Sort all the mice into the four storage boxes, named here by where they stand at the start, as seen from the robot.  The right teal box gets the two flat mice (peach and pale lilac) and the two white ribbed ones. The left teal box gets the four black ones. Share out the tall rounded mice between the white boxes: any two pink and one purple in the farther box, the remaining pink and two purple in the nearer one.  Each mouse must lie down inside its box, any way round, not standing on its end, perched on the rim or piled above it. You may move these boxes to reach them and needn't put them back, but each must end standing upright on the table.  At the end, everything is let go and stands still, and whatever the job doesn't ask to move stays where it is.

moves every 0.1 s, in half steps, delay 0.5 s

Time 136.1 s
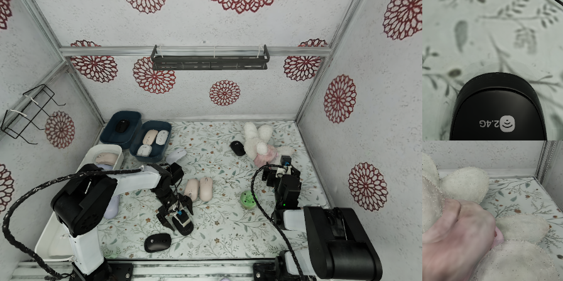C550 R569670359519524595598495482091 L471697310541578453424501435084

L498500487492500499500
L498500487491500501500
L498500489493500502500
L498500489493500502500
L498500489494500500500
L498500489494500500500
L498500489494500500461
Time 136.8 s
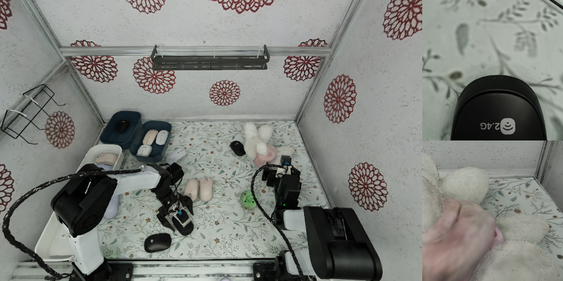C550 R569670359519524595598495482091 L471697309542577452424501435084

L497500490495500502461
L497500490495500502479
L498500493496500501488
L496500492496500501488
L496500492496500501488
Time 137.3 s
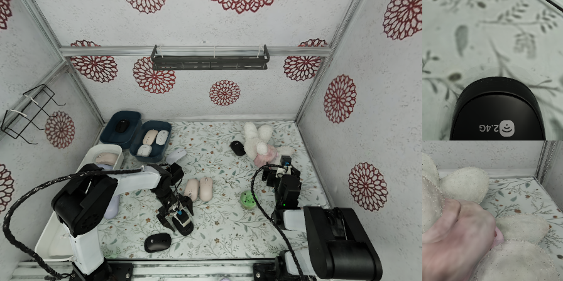C550 R569670359519524595598495482091 L471697309542577452424500435067

L493472495
L489442501
L483394513
L480352527
L463330546503494497490
L444332546498490499490
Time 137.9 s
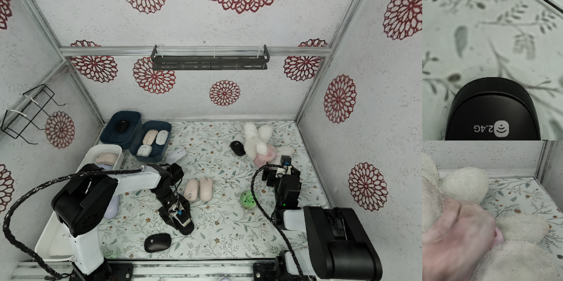C550 R569670359519524595598495482091 L471697309541577451424499435059

L416372564493470502490
L400408580489454501490
L391444595489438501490
L397460608492430497490
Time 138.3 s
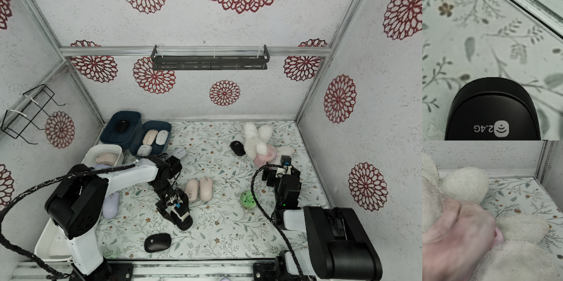C550 R569670359519524595598495482091 L470681314543577453425501433059

L406472618496424494490
L409482627496420492490
L412488639498418493490
L411488647501416492490
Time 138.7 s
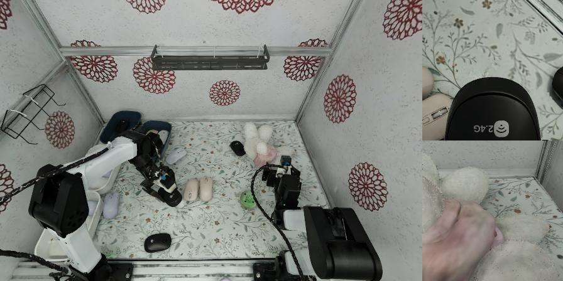C550 R569670359519524595598495482091 L455666330553576463443499418059

L411484653503416491490
L408482656505414491490
L404482661507414492490
L401480663509412493490
